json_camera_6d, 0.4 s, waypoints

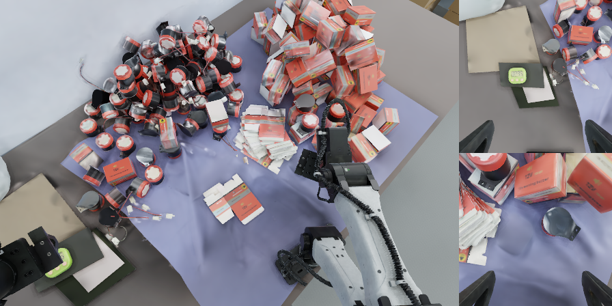R 254 43 744, 22 -2 98, 92 35 -20, 90. L -355 181 469, -26 4 97, 85 -47 24, 94. Camera 800, 0 -43 -90
{"right": {"position": [0.254, 0.043, 0.744], "rotation": [0.334, -0.938, -0.092, 0.918, 0.346, -0.196], "gripper": 0.090}, "left": {"position": [-0.355, 0.181, 0.469], "rotation": [-0.467, -0.880, -0.085, 0.847, -0.473, 0.245], "gripper": 0.094}}

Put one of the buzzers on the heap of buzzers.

{"right": {"position": [0.287, 0.045, 0.777], "rotation": [0.503, -0.831, -0.240, 0.777, 0.556, -0.296], "gripper": 0.089}, "left": {"position": [-0.355, 0.181, 0.469], "rotation": [-0.467, -0.880, -0.085, 0.847, -0.473, 0.244], "gripper": 0.094}}
